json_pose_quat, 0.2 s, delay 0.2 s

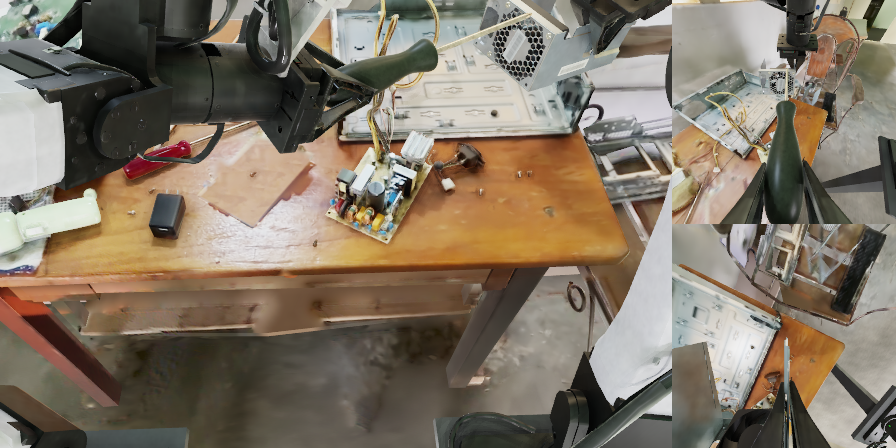R 405 -315 183, 10 -23 -97, -90 -43 1, 3. L 288 -34 228, 44 -81 -39, -87 -49 2, 33. Camera -82 -1 542, 57 -4 -82, -4 -100 2
{"right": {"position": [0.405, -0.315, 0.183], "rotation": [0.070, 0.839, -0.530, 0.102], "gripper": 0.003}, "left": {"position": [0.288, -0.034, 0.228], "rotation": [0.287, 0.721, -0.418, 0.472], "gripper": 0.033}}

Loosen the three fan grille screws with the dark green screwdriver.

{"right": {"position": [0.403, -0.318, 0.185], "rotation": [0.076, 0.837, -0.532, 0.105], "gripper": 0.000}, "left": {"position": [0.311, -0.015, 0.211], "rotation": [-0.055, 0.545, -0.571, 0.612], "gripper": 0.000}}
